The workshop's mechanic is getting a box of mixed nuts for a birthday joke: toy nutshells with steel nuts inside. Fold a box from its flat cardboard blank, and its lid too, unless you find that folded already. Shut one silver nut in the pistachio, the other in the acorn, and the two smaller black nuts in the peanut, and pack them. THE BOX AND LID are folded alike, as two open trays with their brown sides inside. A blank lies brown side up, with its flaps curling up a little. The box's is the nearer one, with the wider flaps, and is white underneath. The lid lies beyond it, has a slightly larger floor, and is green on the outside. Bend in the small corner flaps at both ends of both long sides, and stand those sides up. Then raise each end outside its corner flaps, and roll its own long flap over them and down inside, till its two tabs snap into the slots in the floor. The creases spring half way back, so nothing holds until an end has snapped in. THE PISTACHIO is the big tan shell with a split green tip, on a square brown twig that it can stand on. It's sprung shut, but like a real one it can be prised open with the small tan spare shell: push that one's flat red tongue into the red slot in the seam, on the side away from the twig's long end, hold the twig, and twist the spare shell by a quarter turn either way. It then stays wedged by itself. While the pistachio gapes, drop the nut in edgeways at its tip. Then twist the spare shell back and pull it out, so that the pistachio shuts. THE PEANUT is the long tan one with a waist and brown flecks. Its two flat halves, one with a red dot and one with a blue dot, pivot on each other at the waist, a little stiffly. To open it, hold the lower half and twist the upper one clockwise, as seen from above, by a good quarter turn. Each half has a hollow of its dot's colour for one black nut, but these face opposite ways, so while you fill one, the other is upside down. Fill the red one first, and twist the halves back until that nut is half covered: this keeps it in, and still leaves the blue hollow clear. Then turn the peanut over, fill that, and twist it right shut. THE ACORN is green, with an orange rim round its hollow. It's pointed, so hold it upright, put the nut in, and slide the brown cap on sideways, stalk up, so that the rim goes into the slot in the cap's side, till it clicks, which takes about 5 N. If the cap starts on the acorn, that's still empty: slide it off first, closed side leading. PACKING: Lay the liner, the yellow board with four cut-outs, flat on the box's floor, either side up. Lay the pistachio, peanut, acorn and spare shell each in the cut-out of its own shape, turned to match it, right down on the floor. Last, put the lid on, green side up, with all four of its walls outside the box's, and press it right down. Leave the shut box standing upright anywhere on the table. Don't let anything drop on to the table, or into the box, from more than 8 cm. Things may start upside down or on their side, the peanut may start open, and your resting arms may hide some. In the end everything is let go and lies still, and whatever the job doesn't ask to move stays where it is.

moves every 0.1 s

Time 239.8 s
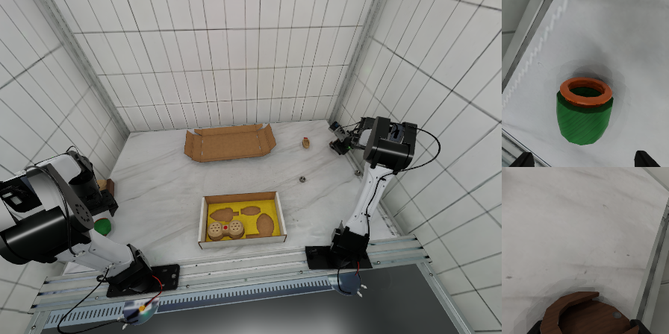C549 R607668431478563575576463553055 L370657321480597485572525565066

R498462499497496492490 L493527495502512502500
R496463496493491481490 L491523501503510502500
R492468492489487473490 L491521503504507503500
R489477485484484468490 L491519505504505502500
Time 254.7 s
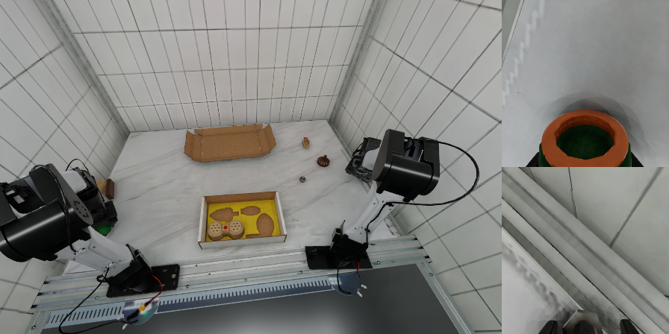C549 R617671386544575549575500434042 L367668320477597490578525558048

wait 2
R499500501498494501500
R498500501495488503500
R498500500493483505500
R496503497491480506500
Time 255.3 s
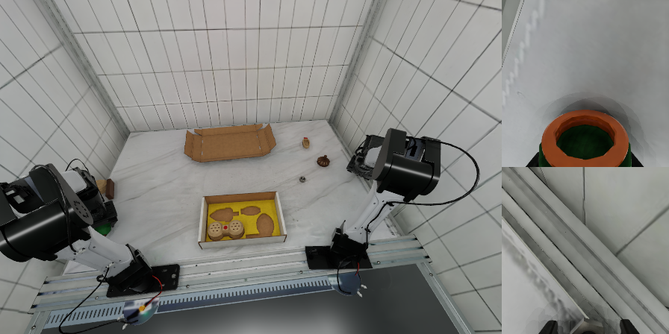C549 R618669388539576552581499441042 L367668320477597490578525558048

R493507494490479507500
R490510493489478508500
R489510493491483507500
R490508493493488506500
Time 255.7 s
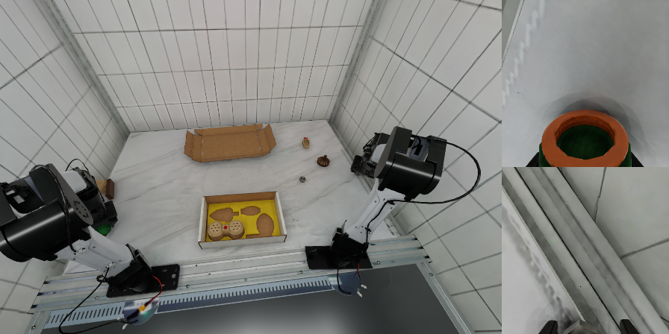C549 R619669387529581552589498454042 L367668320477597490578525558048

R490507492495493505500
R492506493497495504500
R494505494498497504500
R495505495498497503500
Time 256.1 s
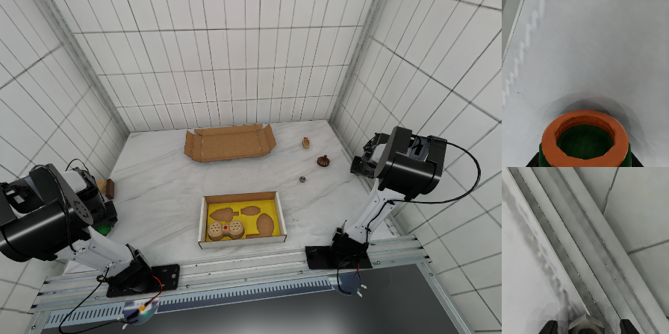C549 R618670387526582551591498458042 L367668320477597490578525558048

R495504495498498503500
R496505494498498503500
R496505495498498503500
R496505495498499503500
R496504495498499503500
R496504495498499503500
R496504495498499503500
R496504495498499503500
R496504495498499503500
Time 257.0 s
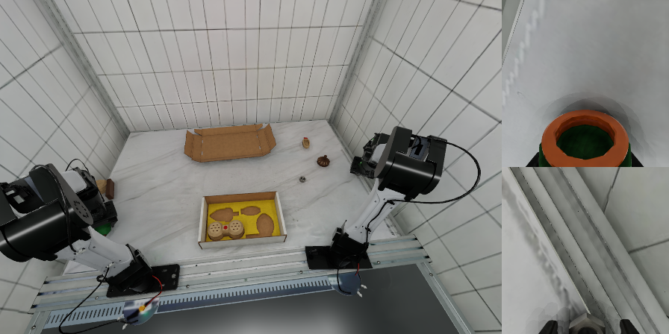C549 R617670386525582551591498458042 L367668320477597490578525558048

R496504495499499503500
R497503496
R498502497
R498502498
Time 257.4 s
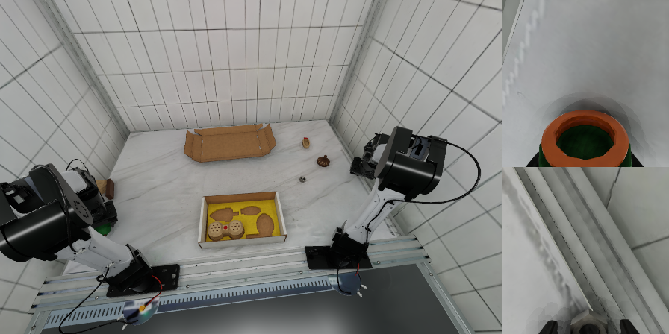C549 R617670386524583551591500458042 L367668320477597490578525558048

R499502497
R499502497
R499502497
R499502497
R499502498
R499502498
R499502498
R499502498
R499502498499500501494
R499502498499500501494
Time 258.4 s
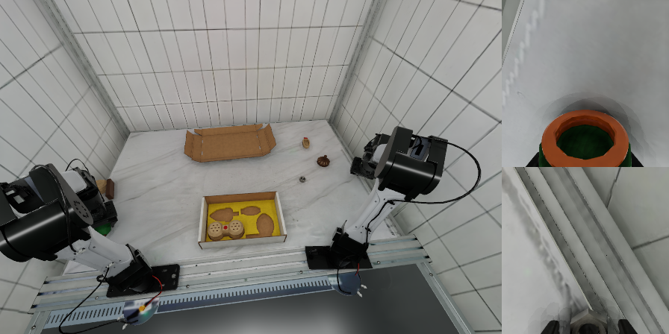C549 R617671386523583551591500459038 L367668320477597490578525558048

R498502498499500500488
R499501499500500500488
R499501499500500500488
R499501499500500500488
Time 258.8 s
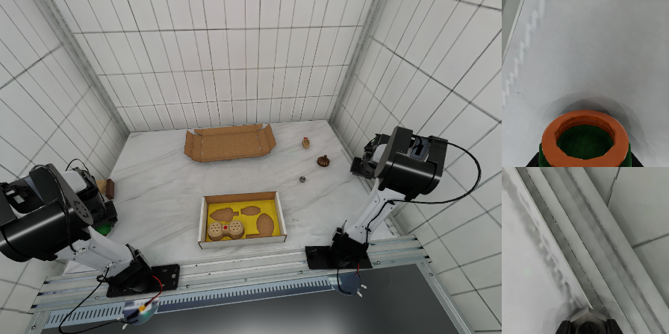C549 R617671386523583550591500459024 L367668320477597490578525558048

R499501499500500500488
R499501499500500500488
R499501499500500500494
R499501499500500500494
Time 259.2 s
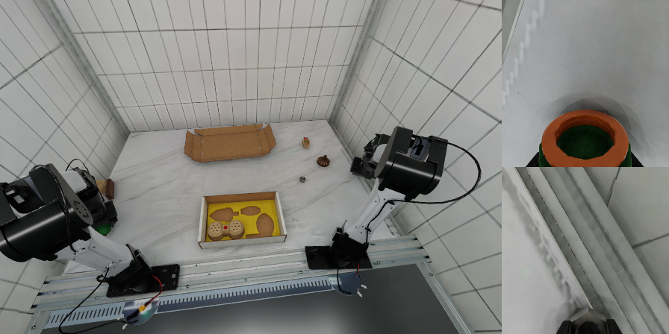C549 R617671386523583550591500459023 L367668320477597490578525558048

R499501499500500500494
R499501499499500500504
hold
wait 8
R496490498 L500488500
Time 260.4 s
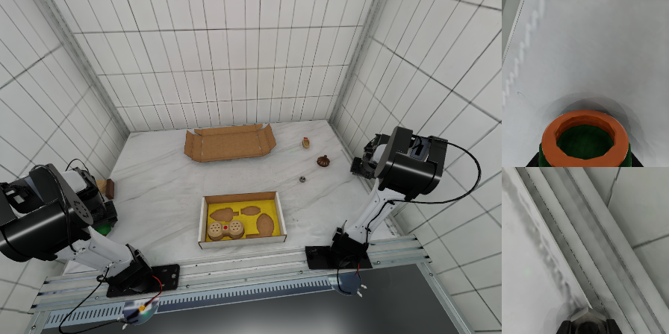C549 R617671386523583551591500459023 L367668320477597490578525558048

R493479498 L500476500
R486470498500498500500 L506469506503503499490
R481461502501496499500 L512464511506505499490
R468456508504491498500 L530470520513512496490
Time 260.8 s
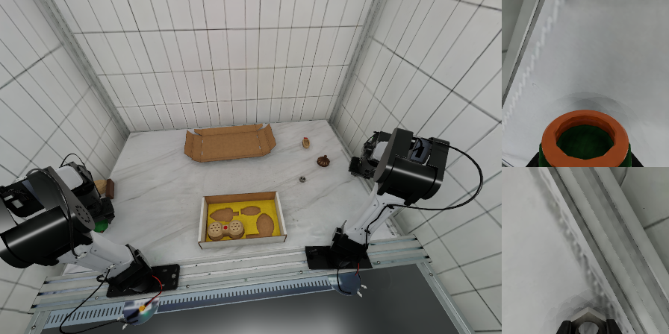C549 R611667382519586547593500462023 L368661321476597492579524557048

R457458510505487498500 L547478528517518492490
R446463509504484498500 L559486534521522489490
R441468507503482499500 L565491535523524487490
R439471505502481499500 L566493537524525486490
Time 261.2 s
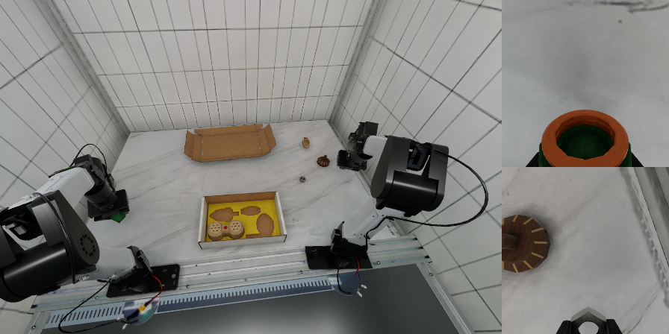C549 R594658384510586550598500480023 L384658330485598513591509540048

R440472504501481499500 L565491541526525487490
R440470505502481499500 L563489546528525487490
R440467507503481499500 L563487548529525487490
R441465508504482499500 L563485549530524487490
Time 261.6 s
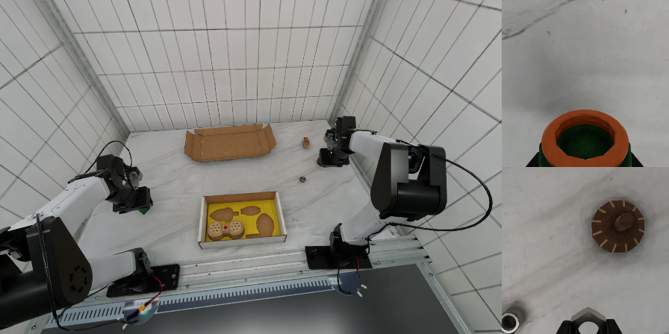C549 R574653383498588547600501503023 L403658341502594535599493514048

R440465508504482500500 L564483550531524487490
R441466507504482500500 L564480551532524486490
R440466507504482501500 L564477552533524485490
R440468507503483501500 L564474552533524485490
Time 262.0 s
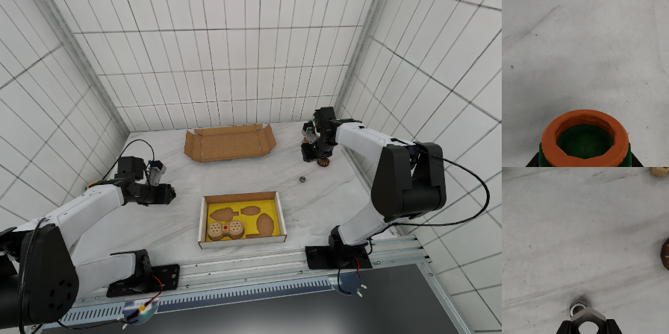C549 R554645383488588546597500525023 L422658353522582552597482486048

R440472507502483501500 L565474552533524485490
R440476506501483501500 L565472551532524485490
R441478505500484501500 L564469550533524484490
R442477505500484501500 L564466549533525484490
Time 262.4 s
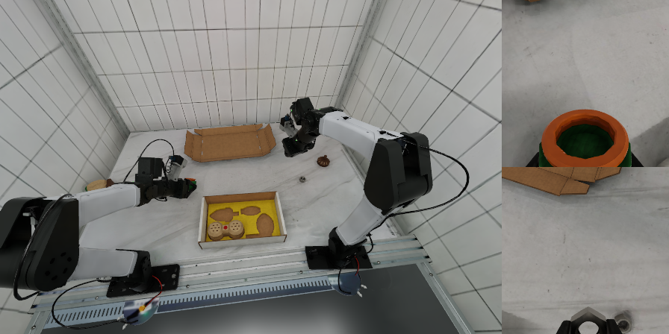C549 R536639384479589541590501544023 L440659365544567559589478460048

R442476506501483502500 L564464547534525484490
R443477505501483502500 L565461546535526484490
R443477503500483502500 L567456546537527483490
R445480503500483502500 L567450548538527483490
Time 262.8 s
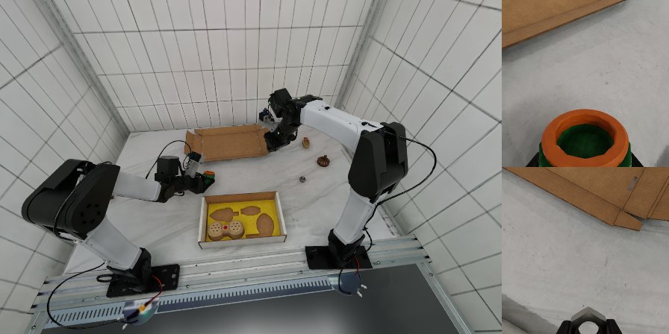C549 R518633386472589535580501560023 L458660376564550558575477438048

R447482502500484503500 L567447545539528483490
R456489502500487502500 L563448539538527485490
R461493503500489502500 L559452532536526486490
R469498505500491502500 L552456525532524487490
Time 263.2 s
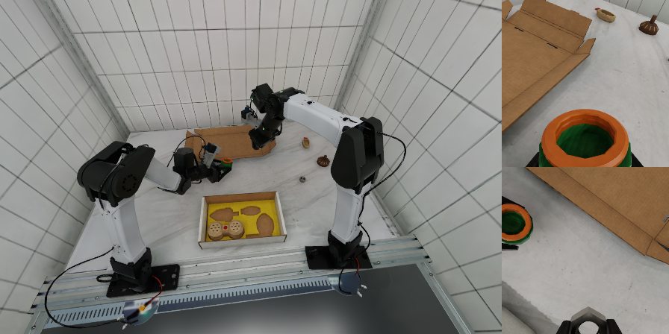C549 R506631386468590530572502570023 L476655390581528552557487419048

R474501507501493503500 L547460520529522488490
R480501507502495503500 L540464514526520490490
R482499507502496503500 L535468511523518491490
R482495507503497504500 L528472506520515493490
